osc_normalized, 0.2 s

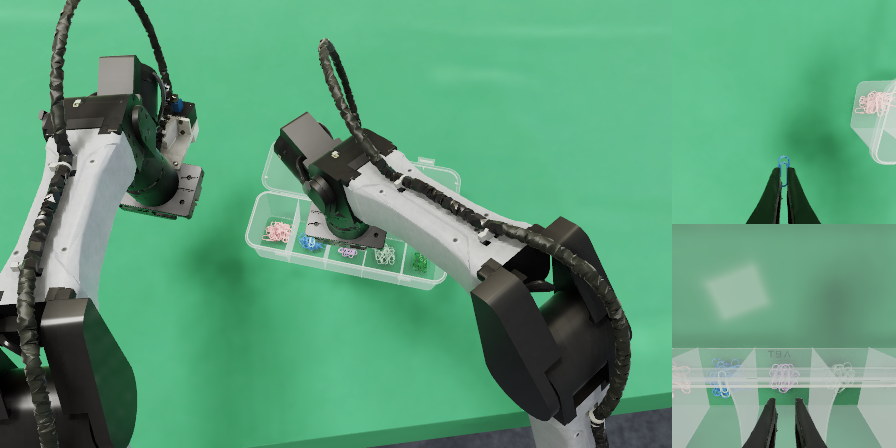R 372 -25 54, 15 -7 -99, -32 -95 2, 15. L 418 201 108, 14 -6 -99, -33 -94 1, 7. Camera 63 33 797, 40 -5 -91, -12 -99 0

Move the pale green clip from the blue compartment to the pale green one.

[-0.017, 0.117, 0.065, -0.013, 0.024, -0.001, 0.69, 0.000, 0.000, 0.000, 0.000, 0.000, 0.000, 1.00]
